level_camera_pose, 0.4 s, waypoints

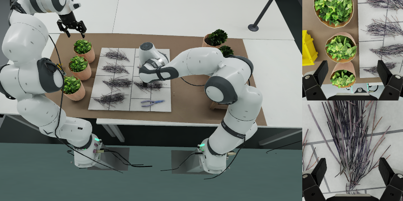R -32 986 645, 0 100 0, -18 0 -98, 84. L -454 726 801, 0 100 -6, 100 -1 -9, 87. Camera 1036, 0 89 45, 100 0 0
R492746411500600500482500402084 L387682450500600494600499491087

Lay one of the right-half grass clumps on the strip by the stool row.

R492756411500600500483500402084
